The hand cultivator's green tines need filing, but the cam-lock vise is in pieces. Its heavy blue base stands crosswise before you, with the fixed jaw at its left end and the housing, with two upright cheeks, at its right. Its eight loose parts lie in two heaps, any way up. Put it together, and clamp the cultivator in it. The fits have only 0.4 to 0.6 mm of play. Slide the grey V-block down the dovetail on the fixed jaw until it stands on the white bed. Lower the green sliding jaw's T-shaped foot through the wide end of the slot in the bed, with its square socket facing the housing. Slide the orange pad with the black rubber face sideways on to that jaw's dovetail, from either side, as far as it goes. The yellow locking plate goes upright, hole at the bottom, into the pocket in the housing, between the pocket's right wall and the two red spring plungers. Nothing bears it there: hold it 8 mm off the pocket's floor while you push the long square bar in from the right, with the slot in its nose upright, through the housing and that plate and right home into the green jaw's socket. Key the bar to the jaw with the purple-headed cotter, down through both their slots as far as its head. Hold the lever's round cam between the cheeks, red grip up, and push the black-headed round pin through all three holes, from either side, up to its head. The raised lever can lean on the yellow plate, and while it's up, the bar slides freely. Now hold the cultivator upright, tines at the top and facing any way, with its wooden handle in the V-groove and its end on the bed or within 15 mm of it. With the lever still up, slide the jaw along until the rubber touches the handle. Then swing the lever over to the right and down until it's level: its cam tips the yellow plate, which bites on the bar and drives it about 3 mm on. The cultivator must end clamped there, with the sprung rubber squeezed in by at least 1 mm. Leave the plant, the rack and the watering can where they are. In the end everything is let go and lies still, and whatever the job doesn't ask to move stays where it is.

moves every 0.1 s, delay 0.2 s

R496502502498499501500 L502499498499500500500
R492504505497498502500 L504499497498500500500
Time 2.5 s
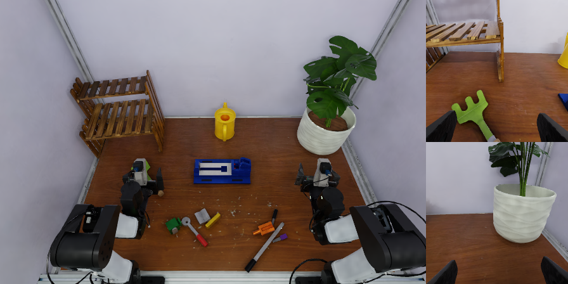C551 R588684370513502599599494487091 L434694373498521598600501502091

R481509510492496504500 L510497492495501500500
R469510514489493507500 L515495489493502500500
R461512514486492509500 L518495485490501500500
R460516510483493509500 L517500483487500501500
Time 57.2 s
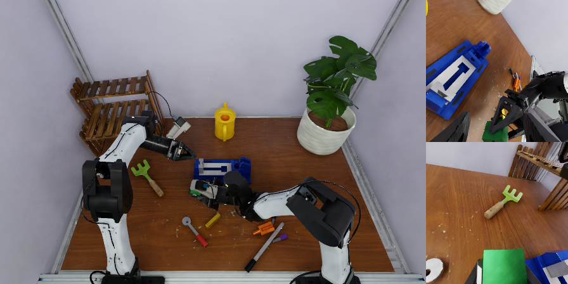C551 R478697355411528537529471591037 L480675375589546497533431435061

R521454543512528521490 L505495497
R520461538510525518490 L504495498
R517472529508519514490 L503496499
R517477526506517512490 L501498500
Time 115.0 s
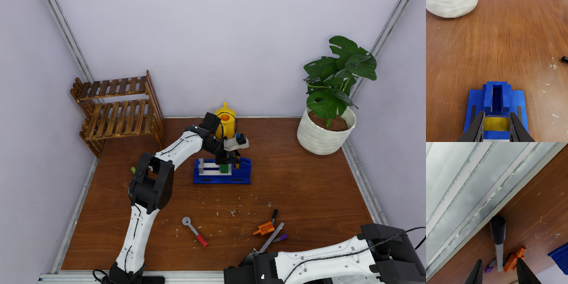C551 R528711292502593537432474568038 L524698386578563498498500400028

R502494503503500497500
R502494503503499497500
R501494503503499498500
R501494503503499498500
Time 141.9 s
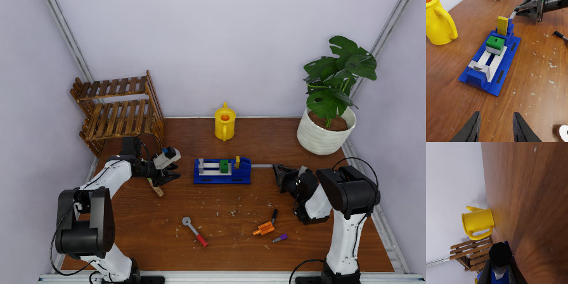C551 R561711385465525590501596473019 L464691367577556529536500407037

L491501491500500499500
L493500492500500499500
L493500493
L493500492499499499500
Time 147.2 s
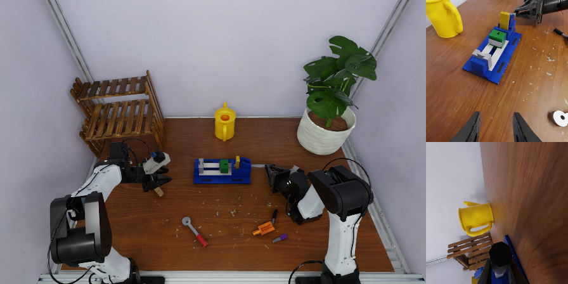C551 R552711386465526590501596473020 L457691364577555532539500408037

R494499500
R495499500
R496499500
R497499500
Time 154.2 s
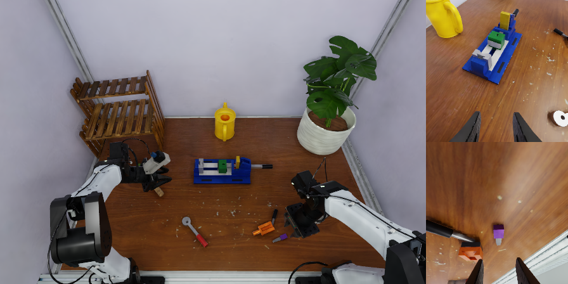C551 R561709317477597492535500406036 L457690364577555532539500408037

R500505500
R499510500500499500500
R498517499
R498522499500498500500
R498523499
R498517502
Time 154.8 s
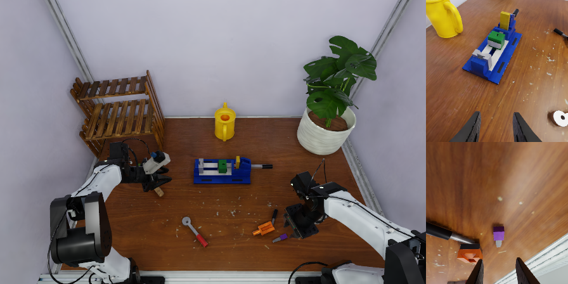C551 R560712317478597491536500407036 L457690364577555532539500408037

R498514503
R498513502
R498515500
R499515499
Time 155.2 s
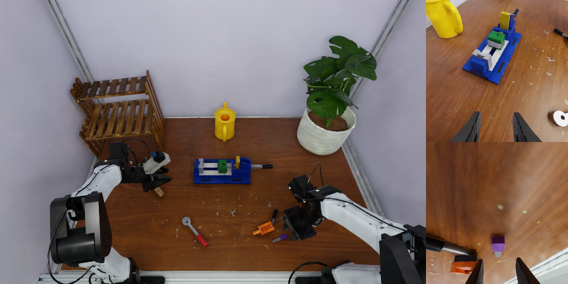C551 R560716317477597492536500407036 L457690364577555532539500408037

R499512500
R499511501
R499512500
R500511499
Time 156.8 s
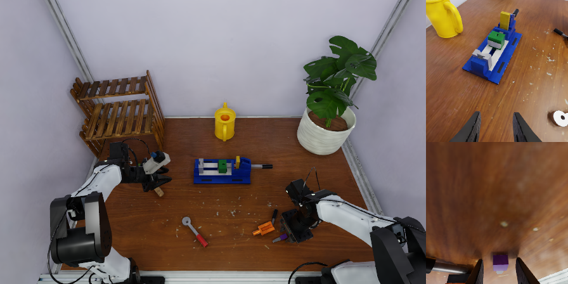C551 R559721317477597492536500407036 L457690364577555532539500408037

R500500499499500500464
R500500499499500500464
R500500499499500500486
R500500499499500500487
R500500499500500500487
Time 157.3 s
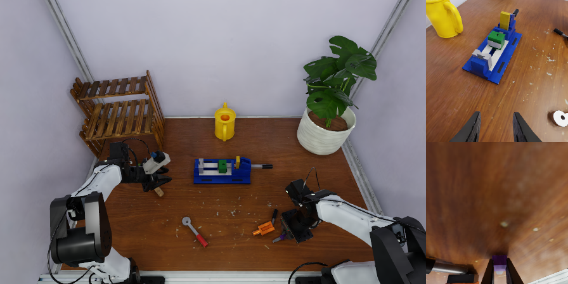C551 R559721317477597491536500407014 L457690364577555532539500408037

R501492500
R501485499
R501477499
R500471502
R500478502
R501487500
R501493498
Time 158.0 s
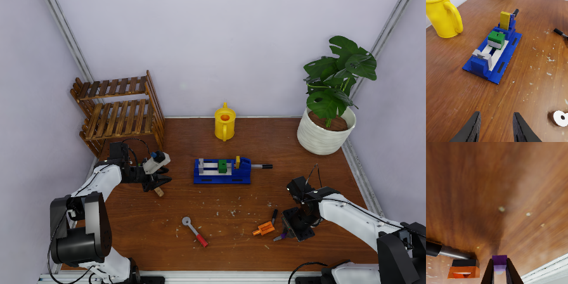C551 R559716317477597491536500407014 L457690364577555532539500408037

R500494500
R500494502
R499494503
R499494503
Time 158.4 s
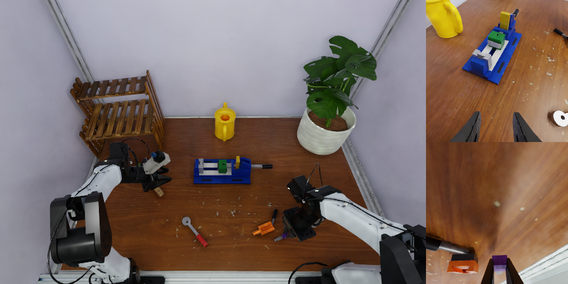C551 R560715316478597490536499407014 L457690364577555532539500408037

R500496503
R500498501
hold
hold
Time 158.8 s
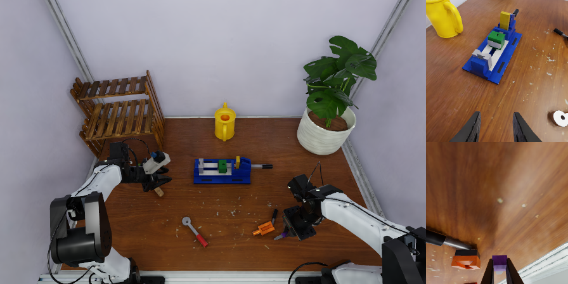C551 R559713316477597491536500407014 L457690364577555532539500408037

R499496505502498500490
R499492509503497499490
R497480520508492498490
R496472527511488496490
R495464532515484493490
R496462533516482491490
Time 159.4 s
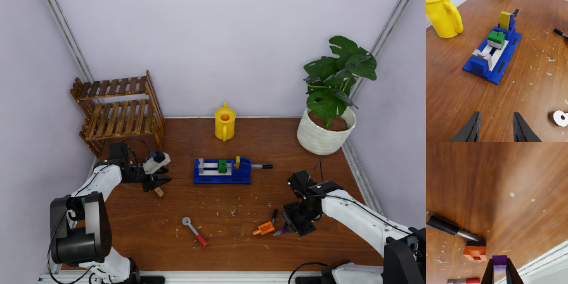C551 R558709321477597495539505408014 L457690364577555532539500408037

R497469533516482489490
R498478534516482488490
R497490536517482487490
R494496539518482487490
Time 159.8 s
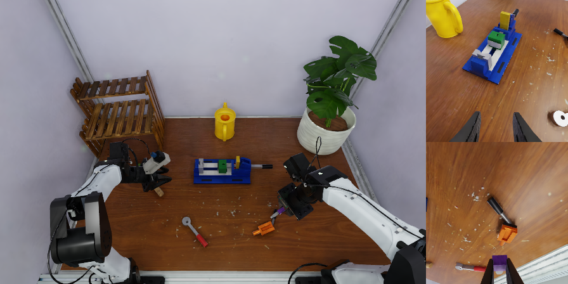C551 R554694333481598512556521420014 L457690364577555532539500408037

R490497544520482487490
R486495550523482488490
R483491554525483489490
R481489556526483489490
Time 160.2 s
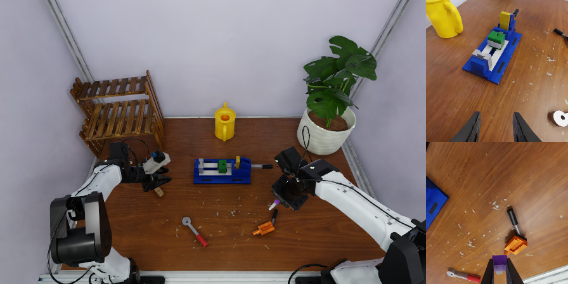C551 R552693341489597521570522433014 L457690364577555532539500408037

R479487556527484489490
R476485557528485489490
R474482555528485488490
R473479555529486488490
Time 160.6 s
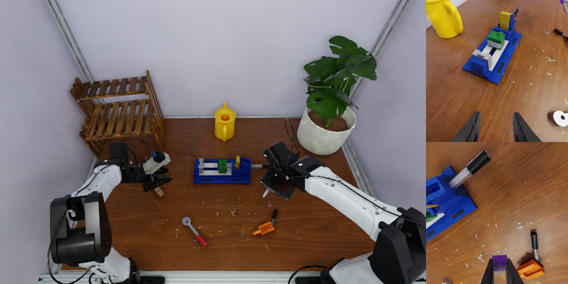C551 R546691354493591540585527454014 L457690364577555532539500408037

R480482543523491492490
R480480542523492492490
R477478543524492491490
R479481537521494492490
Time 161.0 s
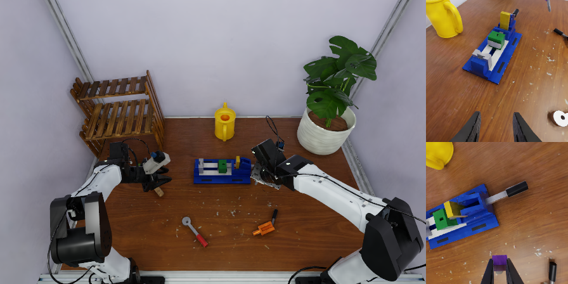C551 R540688364495584554592526469014 L457690364577555532539500408037

R475479538522494492490
R474475539524494491490
R477478534521495493490
R474475534523495492490
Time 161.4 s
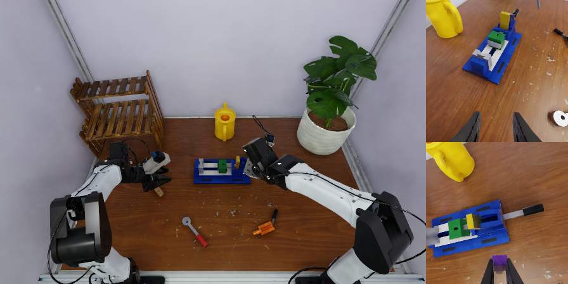C551 R533684373496574567596520482014 L457690364577555532539500408037

R472472534525496491490
R475475530522497493490
R472481529523498493490
R471487530525499492490
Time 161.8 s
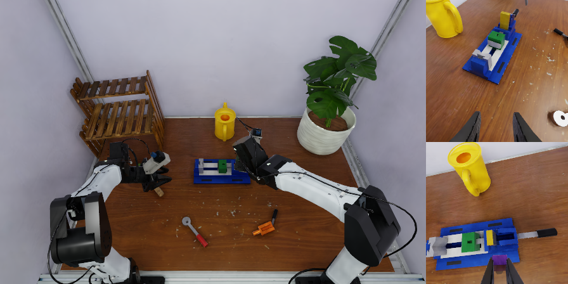C551 R525680379497563578599513493014 L457690364577555532539500408037

R468498529525499492490
R471505524523500494490
R478505520521501496490
R488502515517503498490
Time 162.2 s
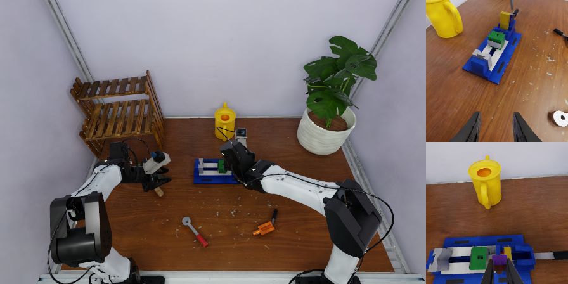C551 R517682384498552585600504499014 L457690364577555532539500408037

R491502511515503500490
R493503508513503501490
R494506506511503501490
R495508505509503500490
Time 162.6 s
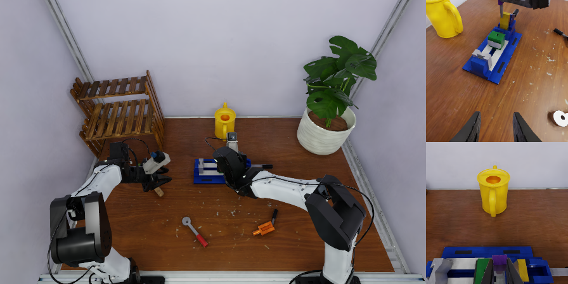C551 R513685387499542591600500501014 L457690364577555532539500408037

R496508504508503500490
R497507503508502501490
R498508502507502501490
R498509502506502501490
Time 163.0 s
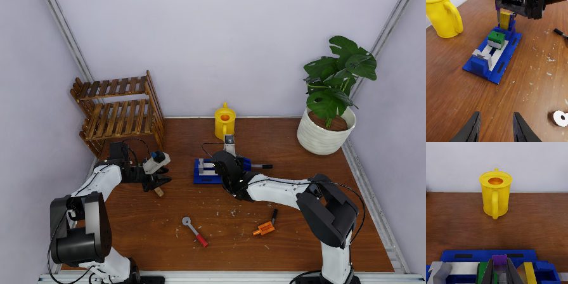C551 R511687388500537593600498500014 L457690364577555532539500408037

R498507502506502501490
R499505502505502502490
R500503501505502502490
R500502502504503502490
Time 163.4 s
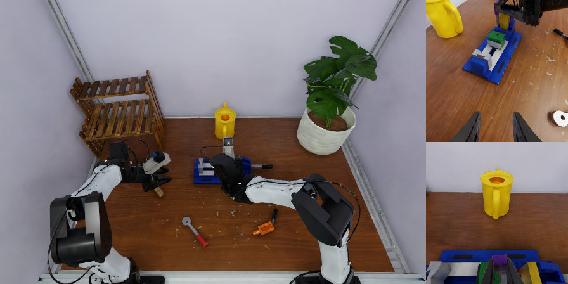C551 R510689388500535594600497501014 L457690364577555532539500408037

R501503501504503501490
R500503501504502501490
R500502501503502502490
R500499502503501502490
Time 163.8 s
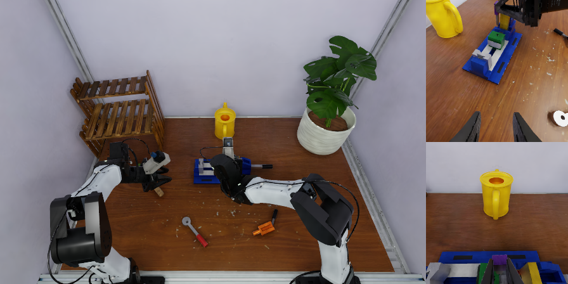C551 R510689388501534594600498500014 L457690364577555532539500408037

R500496502502501502490
R500497501
hold
hold
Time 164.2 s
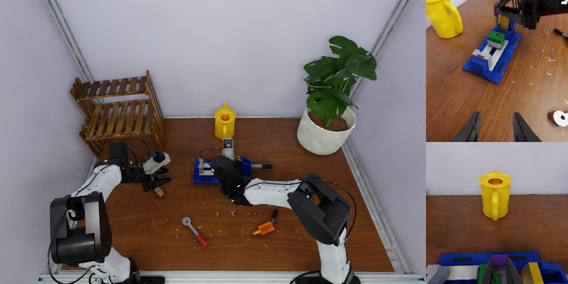C551 R510690388502532595600499498014 L457690364577555532539500408037

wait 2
R499502499
R498503498
R497505497
R496508497
R496508497
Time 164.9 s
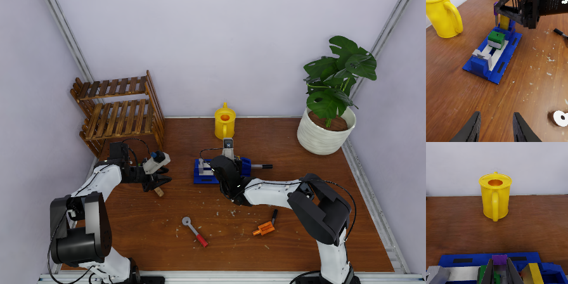C551 R510689388502531595600499498014 L457690364577555532539500408037

R497507497
R498503498
hold
hold
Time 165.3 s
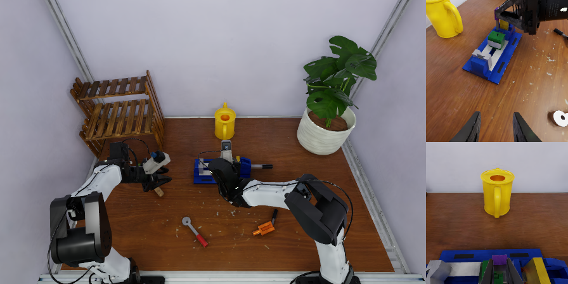C551 R509692387502532595600498499014 L457690364577555532539500408037

hold
hold
R499501500
R499502500
R498503500
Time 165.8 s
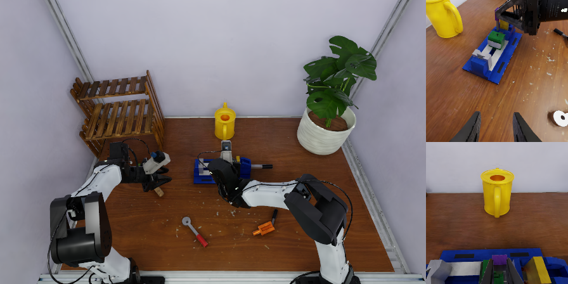C551 R509692387502532595600498499014 L457690364577555532539500408037

R498504499
R498505499
R498505499
R499505499
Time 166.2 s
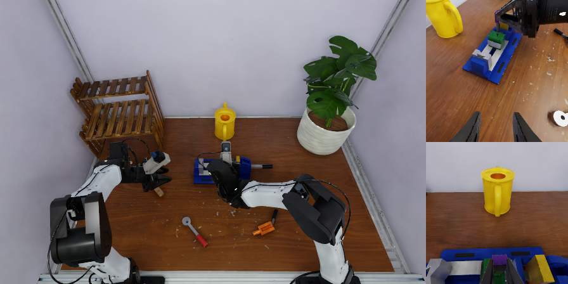C551 R508693387502532595600499498014 L457690364577555532539500408037

R500505500
R500505500
R500505500
R500505500
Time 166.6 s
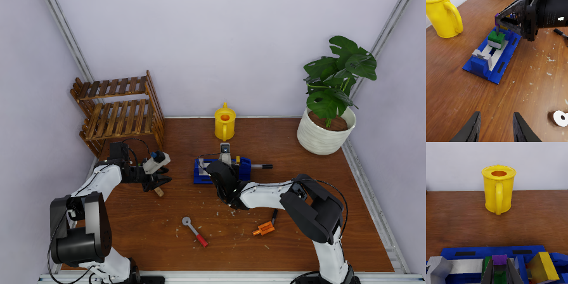C551 R508695387502532595600499498014 L457690364577555532539500408037

R500505500
R500505500
R500504499
R501502499
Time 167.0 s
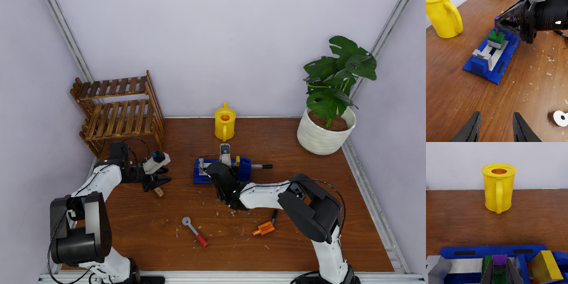C551 R508696387502532595600499498014 L457690364577555532539500408037

hold
hold
hold
R501501500500500500508
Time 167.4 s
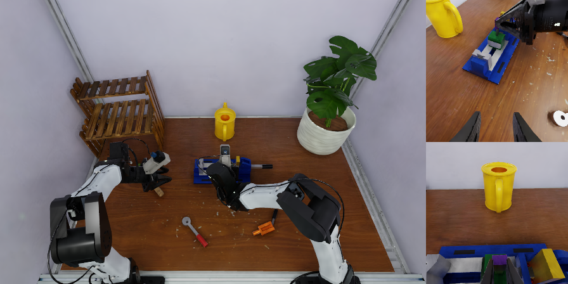C551 R508697387502532595600499498014 L457690364577555532539500408037

R501502500
R501504499
R501506499
R501508499
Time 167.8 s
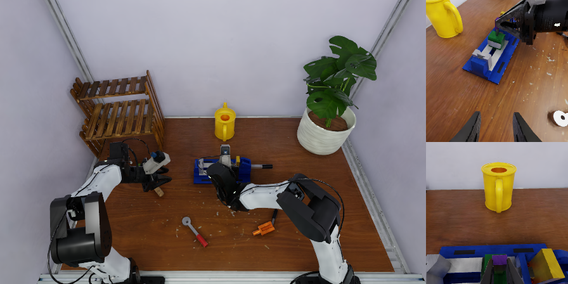C551 R508697387502531595600499498015 L457690364577555532539500408037

R501511499499500498500
R501512499
R501512499
R501512499
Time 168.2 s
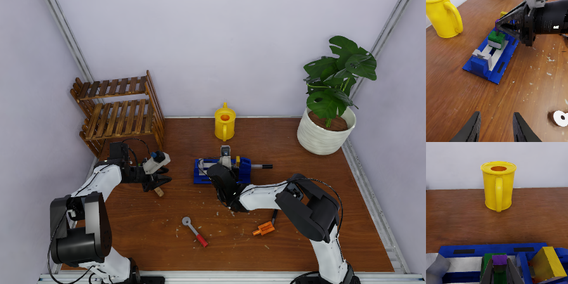C551 R508699386502531595600500498015 L457690364577555532539500408037

R502512499
R502512499
R502511499
R501511499498499498500
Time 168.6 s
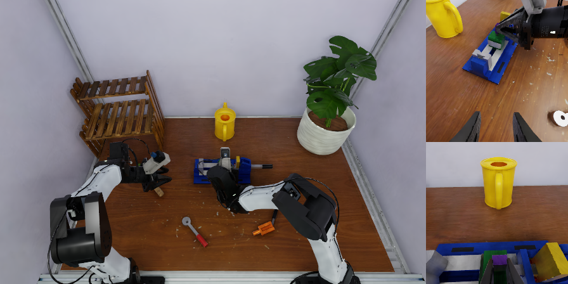C551 R508701386502531595600500498015 L457690364577555532539500408037

R502509499498499498500
R502508499498499497500
R501508499498499497500
R501508499498499497500
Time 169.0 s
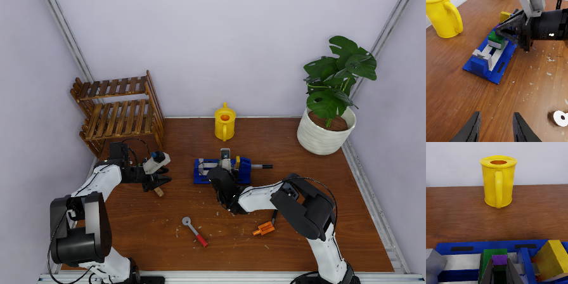C551 R508702386502531595600500498015 L457690364577555532539500408037

R501508499498499497500
R501507499498499497500
R501507499498499498500
R501506499498499498500
